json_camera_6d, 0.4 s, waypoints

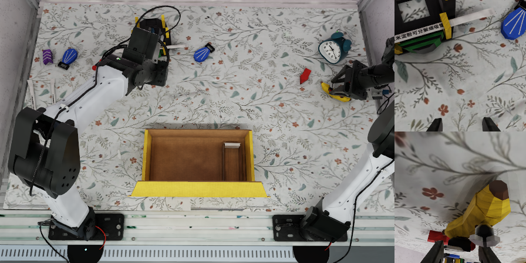R 424 -138 922, -44 9 89, -23 95 -22, 38. L -117 -178 876, 18 -21 96, 97 21 -13, 36. Camera 867, 1 -31 -95
{"right": {"position": [0.424, -0.138, 0.922], "rotation": [0.865, 0.304, 0.399, -0.233, 0.948, -0.217], "gripper": 0.038}, "left": {"position": [-0.117, -0.178, 0.876], "rotation": [0.172, -0.956, -0.237, 0.969, 0.208, -0.134], "gripper": 0.036}}

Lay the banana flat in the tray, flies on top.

{"right": {"position": [0.429, -0.149, 0.885], "rotation": [0.866, 0.301, 0.399, -0.232, 0.949, -0.212], "gripper": 0.037}, "left": {"position": [-0.117, -0.178, 0.876], "rotation": [0.172, -0.956, -0.237, 0.969, 0.208, -0.134], "gripper": 0.036}}
